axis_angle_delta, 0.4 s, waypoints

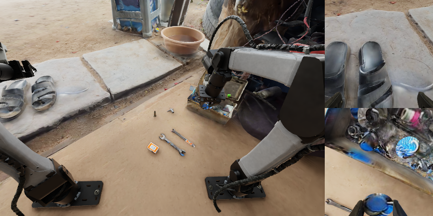R 309 -224 100, 10 0 -99, -13 -99 -1, 36. L 423 565 173, 78 20 -59, 30 -95 7, 93. Camera -93 8 541, 65 -7 -75, -4 -100 5

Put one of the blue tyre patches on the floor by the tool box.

right position: -2.3 5.2 -3.3; rotation: 0.00 0.05 1.00 33.7; gripper: 3.4
left rotation: 0.54 0.29 -0.80 0.1; gripper: 9.3
